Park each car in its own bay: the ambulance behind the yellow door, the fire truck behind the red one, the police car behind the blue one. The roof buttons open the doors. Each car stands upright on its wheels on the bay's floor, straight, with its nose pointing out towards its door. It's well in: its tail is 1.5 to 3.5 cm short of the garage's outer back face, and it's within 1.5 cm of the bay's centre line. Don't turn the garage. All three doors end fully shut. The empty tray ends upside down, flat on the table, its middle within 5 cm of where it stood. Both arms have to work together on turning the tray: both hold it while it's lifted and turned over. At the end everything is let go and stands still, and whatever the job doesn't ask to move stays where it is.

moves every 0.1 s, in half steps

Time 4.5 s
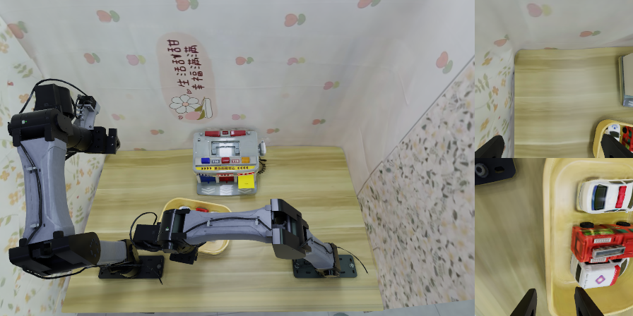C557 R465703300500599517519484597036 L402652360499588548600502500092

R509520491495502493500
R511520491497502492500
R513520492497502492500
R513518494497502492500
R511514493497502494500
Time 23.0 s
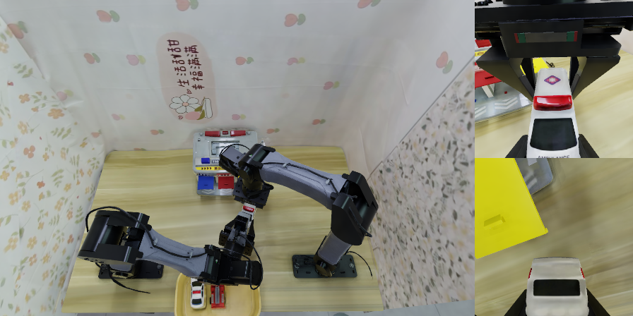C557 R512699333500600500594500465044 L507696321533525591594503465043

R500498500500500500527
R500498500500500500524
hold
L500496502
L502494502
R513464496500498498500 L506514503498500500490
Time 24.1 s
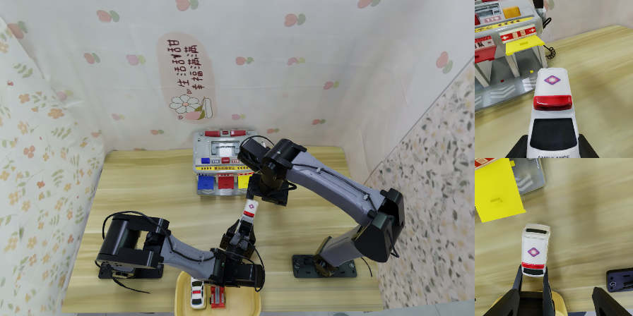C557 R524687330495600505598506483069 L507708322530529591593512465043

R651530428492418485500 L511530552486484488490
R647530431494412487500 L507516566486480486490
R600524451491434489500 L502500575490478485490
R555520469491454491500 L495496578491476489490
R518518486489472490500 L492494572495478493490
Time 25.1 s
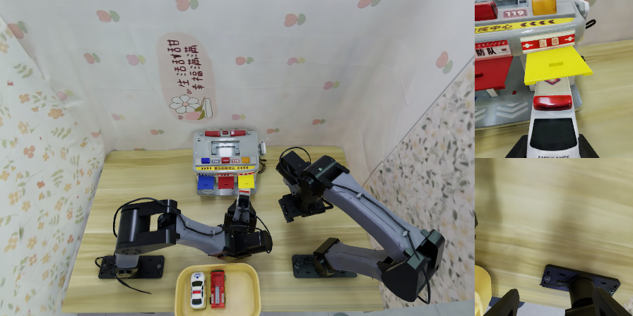C557 R545690320499600501597501525069 L505709340512532594599506485043

R503504496 L501504508
L501504508
L501504508
L499504506
hold
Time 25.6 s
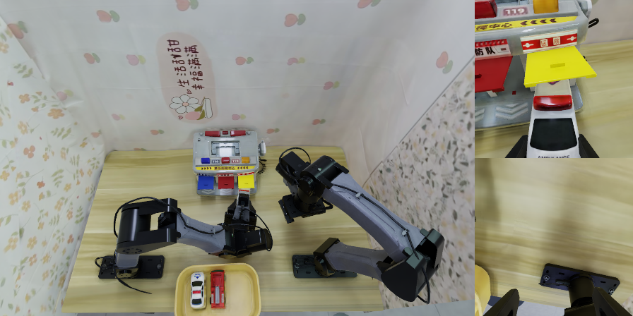C557 R545690319499600500597501525069 L505709341511533594599505486043

hold
hold
hold
hold
R490494472505460507500 L502498500
R480488443510420514500 L506496501
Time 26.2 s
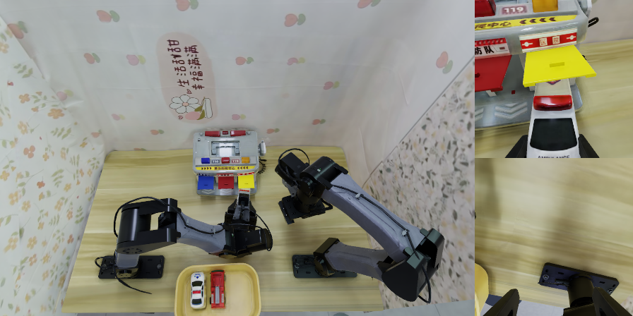C557 R545691319500600500596500527069 L505709341512534593599505486043

R471482419517386521500 L507496509500498498490
R468474411519372525500 L504498515500496498490
R466478411517368525500 L503502523500494498490
R462482412513366520500 L504502527502492498490
R457494413512366514500 L508502531503492496490
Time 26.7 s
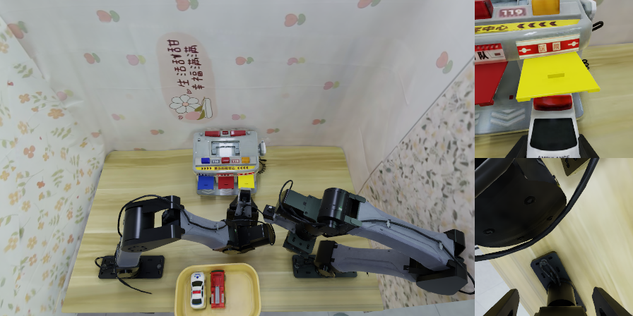C557 R539687298484599504537502593069 L506710345508534594599504490043

R453502417511368510500 L509500536503490496490
R446514422508368501500 L513498538503490494490
R435524427509370495500 L517496541505492495490
R423532429509368491500 L511498540507494495490
R415532426507366493500 L509500540510498497490
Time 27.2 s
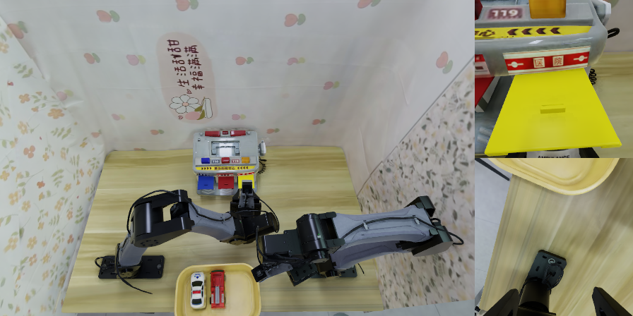C557 R534693282499600498452501588069 L507711353503533594600502496043

R405528428504370501500 L503498539512498498490
R392522431501374506500 L497496536514500500490
R367516441498392518500 L495496534514498500490
R347516451497408524500 L492502531514498502490
R332518459494420529494 L494500529514498502490
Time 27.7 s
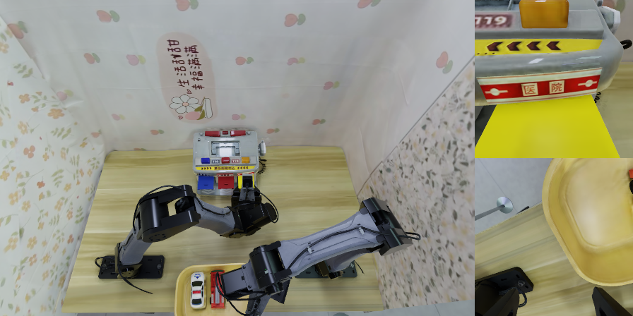C557 R518701271508600500408507538068 L508712360502528596600501497043

R326518460494426531494 L494496527514496502490
R326518462494428531493 L493504519510496503490
R325518464496432532500 L492514515505494505490
R367524472496448528500 L493510507503494505490
R405530483497464524500 L495502505
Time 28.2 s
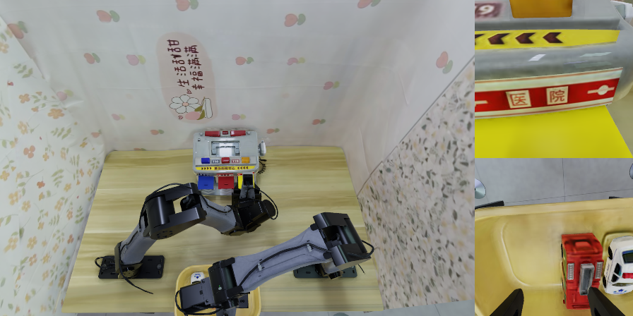C557 R495708265500600499400500502060 L508714363500526597600502499043

R442518494497480520500 L496500501
R456506496498488518500 L494500501
R466504499498494514500 L494500501
R472502500499496510500 L494500501
R476502501499498510500 L494500501
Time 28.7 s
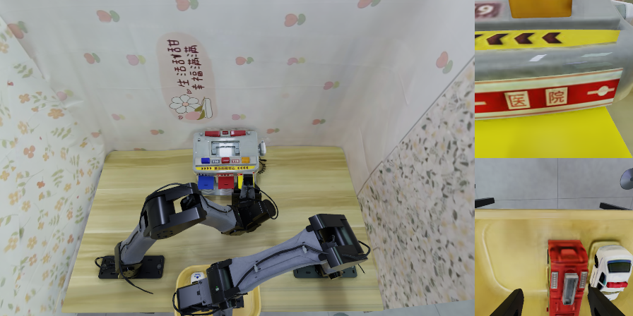C557 R491710264496600497400496494060 L508714364500526597600503499043

R476502501499500510500 L496500501
R480502499499500508500 L496500499
R486502500
R494502501
hold
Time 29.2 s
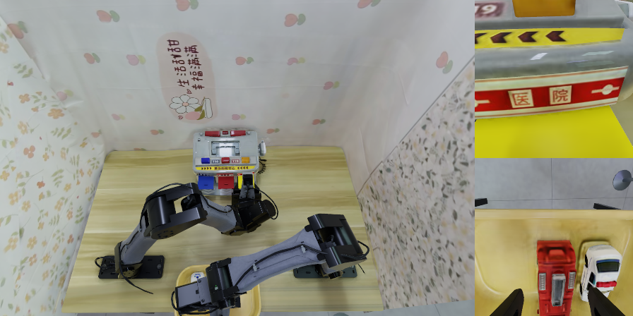C557 R488710264492600497401492494060 L507714364499525597600503500043

hold
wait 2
L500500500500500498516
L500500500500500498516
L500500500500500500514
hold
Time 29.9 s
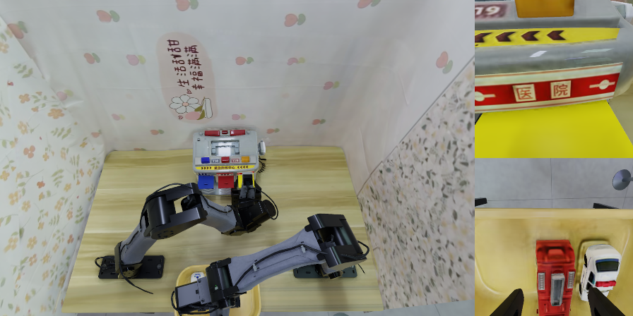C557 R488710264492600497401491494060 L507714364498525597600503501058

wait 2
R497498504500504500500 L500502486500504500500
R493496507500508500500 L502500472500508502500
R495510507501508496500 L502510456497512506500
R495526503501506492500 L503512446497516508500
R496536499504506488500 L510504453499514504460
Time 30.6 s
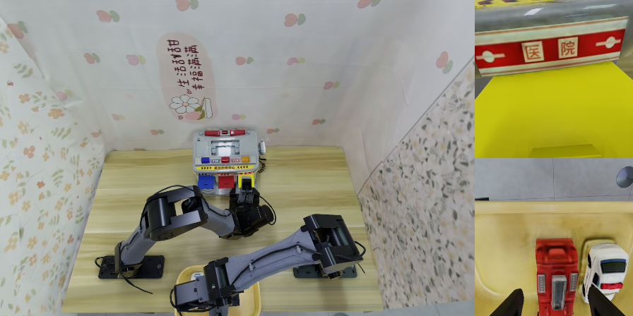C557 R488713265495600498400495495060 L506717360500526597600508498048

R496540497504504488500 L511494467500510500460
R492530497501504490500 L510486483501506496478
R490518497501504494500 L508484489
R487504494 L508484489
R485494494 L508484489
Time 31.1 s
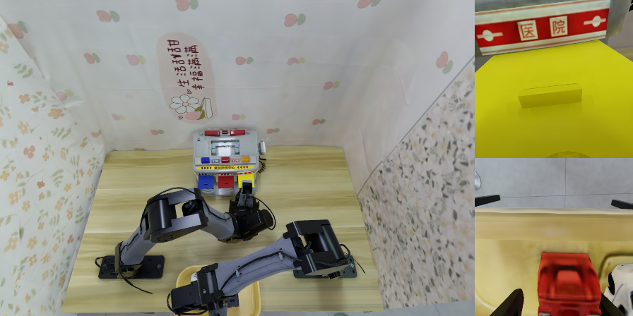C557 R489720266503600500400503495060 L506718358502526597599509496017

R485490494499504504500 L508484489
R487490494499504504500 L507484491
R488492496499504504460 L506484497
R489492494497504504460 L504486501
R491494495500504502460 L502494500
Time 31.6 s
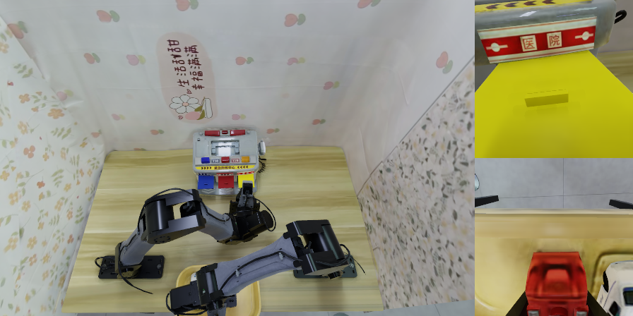C557 R488720266502600500400502496041 L507716357504525597600507494017

R492494497500502502460
R498496498500502500460
L500504512500498500500
L501504524500494498500
L501504540501490496500
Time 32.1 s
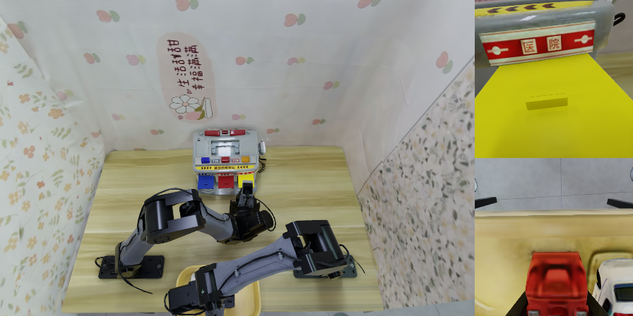C557 R487719265501600500400501497041 L507715357504525597600507494017

L503504551501488496500
L502506559501486494500
L502514559501486496500
L502526547498490500500
L501532538498492502500
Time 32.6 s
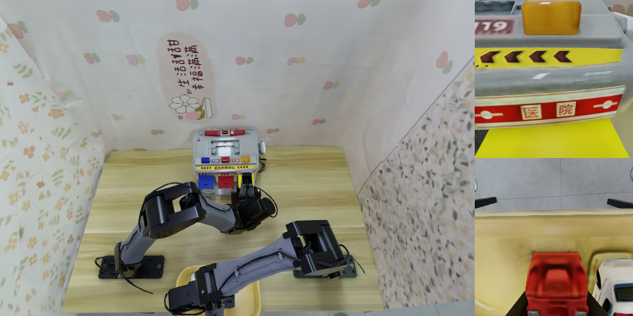C557 R487719265501600500400501498042 L507712365498523597600501502017

L500532526497494504500
L503532521497496504500
L504532499497502506500
L503532480497506510500
L501526448494514511500
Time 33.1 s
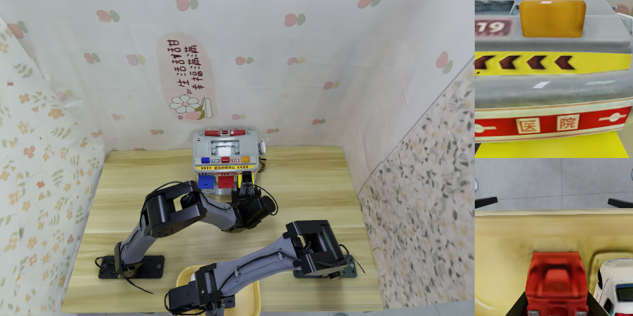C557 R487719265501600500400501498042 L507713365498524597600502502017

L499522419494520513500
L490516396480540515500
L483506391466554513500
L459498400459556517500
L453500403461554519500
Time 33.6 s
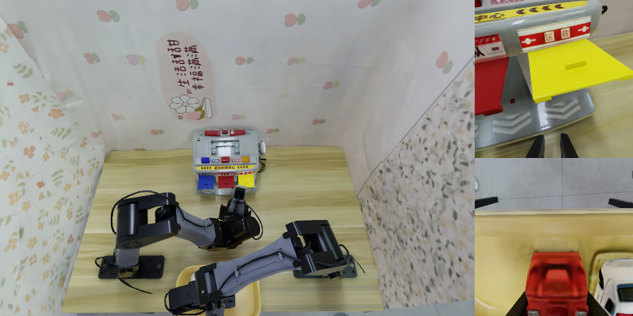C557 R487719265502600500400502497042 L501712346521537591597507475017

R498496500500500502490 L435502416464548523514
R498492500497500504490 L421502431468544528514
R498470500497500510490 L404496447472538528522
R498448498496500518490 L400492452472536528515
R496414497492498529490 L395494453472536528523
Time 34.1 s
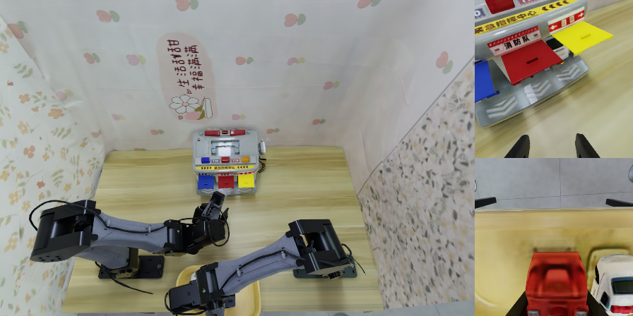C557 R487718265500600499400500497042 L487705335539550578587507452044

R498392498491500535490 L391500455471534532516
R509396505497520508490 L399478470477524517523
R521412509503538476490 L410454482484516502516
R547444537502578468490 L439476490488510502508
R586476562500612470490 L467506489490508511500
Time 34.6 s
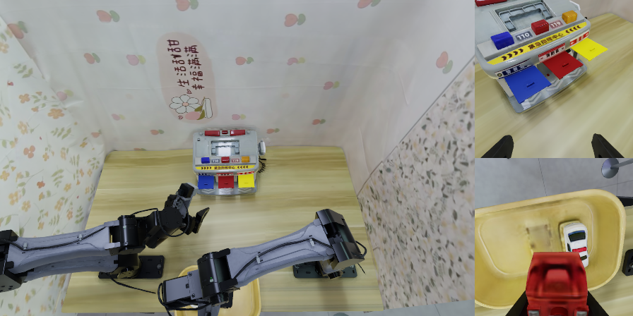C557 R485696266492600498402492518042 L470690332551551569581498442075

R629500592498638471490 L491530489489508519500
R634488599498652486490 L497530492490506517500
R612476594498658498490 L501520494492504511500
R595480590500660502490 L503512496493504507500
R568494590500660500490 L502508498495502505500
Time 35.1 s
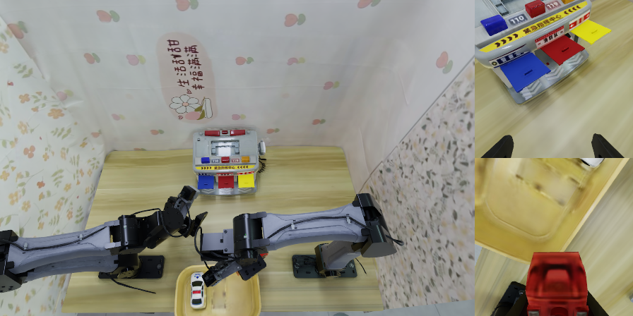C557 R506693287499600500457500590042 L469694330549557566579501439075

R552506590498660498490
R540508590498660498490 L504492501
R536508590498660500490 L504488503
R532506589500658500490 L529484480516490488500
R530506587500656500490 L552484457529480482500
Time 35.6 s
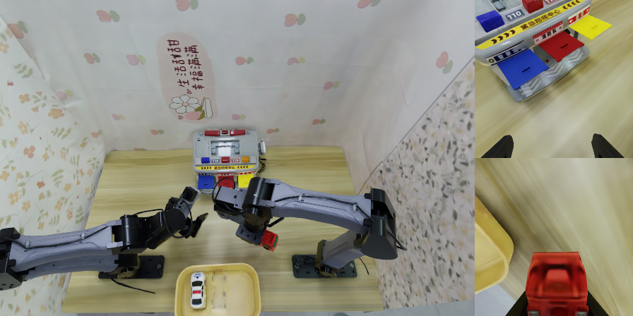C557 R512693308500600500554500584042 L471695328549558565578504438075

R516510587500654502490 L571482439540470475500
R504512587500654502490 L565470450548452462500
R486516591500650502490 L563450464551444449500
R473518595501650504490 L564440462553444441500
R471516581503632505490 L564442472546454444500
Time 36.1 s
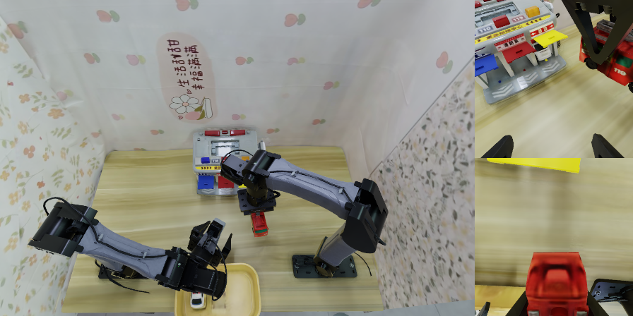C557 R515695327503600499600497505042 L489697312540537584588510453075

R471514567505614507490 L562456478542464455500
R474508543505574507490 L553472499534476470500
R478506527505544509490 L557482508527486481500
R481506518505524509490 L543484528521494491500
R484506514503514506490 L538484544517496492500
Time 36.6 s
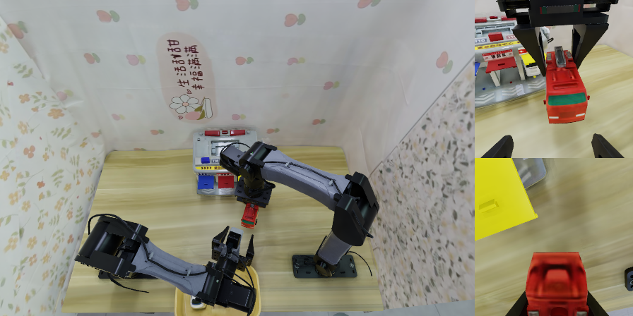C557 R514696332503600499595497468042 L503695311535523591593501464075

R484506512503508506490 L529486556517496496500
R486506512503506506490 L518490561516498500500
R486506510503504506490 L511488540512500500500
R491506507 L503488519508502499500
R495506503 L500492500506502499500
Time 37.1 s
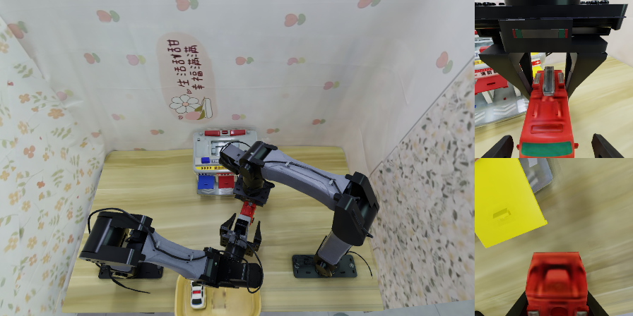C557 R512696334500600501593501465042 L508693320534517592594501465075

R498504500 L492500499
R502504498 L486504500
R503504496 L484506500
R503502496 L486504500
R503502496 L492498499
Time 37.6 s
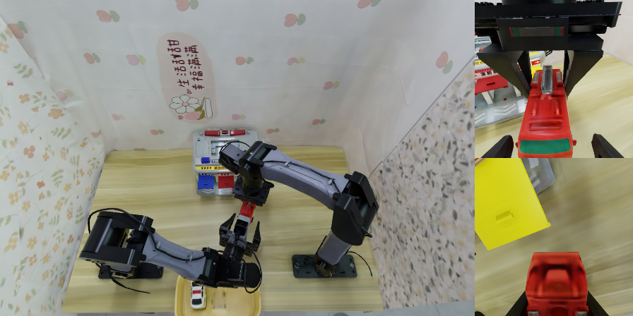C557 R511697334500600501593501464042 L507694320534517592594503465075

R503502496 L494496501
R503502496 L494494501
R503502496 L494494501
R503502496 L496494501
L496494501
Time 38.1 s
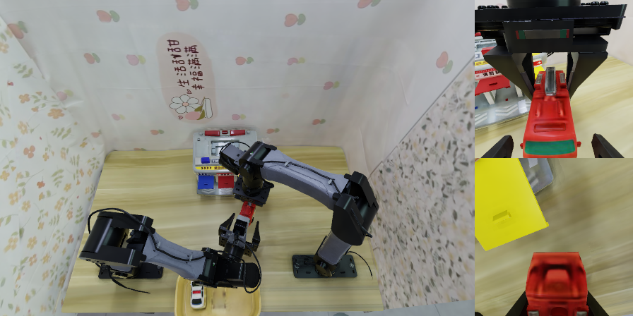C557 R512697334500600501593500464042 L507694320534516593594503465075

L498496500
hold
hold
hold
hold
hold
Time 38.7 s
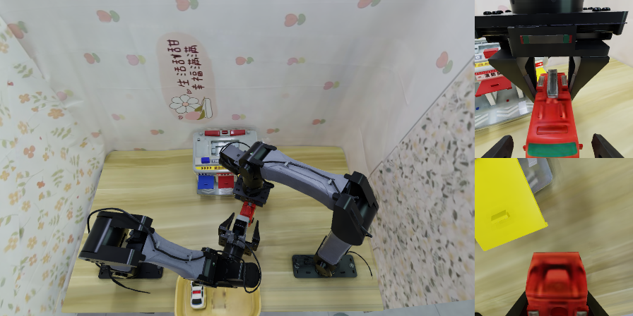C557 R512697334500600501593500464042 L506694321533516593594503466075

hold
hold
L500500500500500502460
L500500500500500500460
L502500500500500500460
L502500500500500500460
